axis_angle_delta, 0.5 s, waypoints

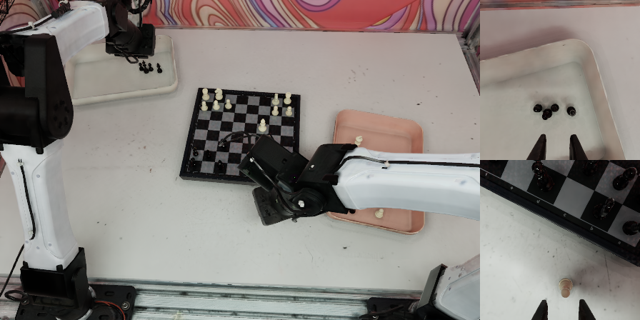R 190 -39 53, 34 19 -92, 40 -92 -4, 24. L 555 271 95, 56 -2 -83, -3 -100 1, 17. Camera -126 1 708, 53 4 -85, 5 -100 -1

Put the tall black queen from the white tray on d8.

right position: 0.0 0.0 0.2; rotation: 0.87 -0.49 0.00 0.3; gripper: 2.4
left position: 1.4 1.2 -2.0; rotation: 0.32 0.92 0.21 1.3; gripper: 1.6
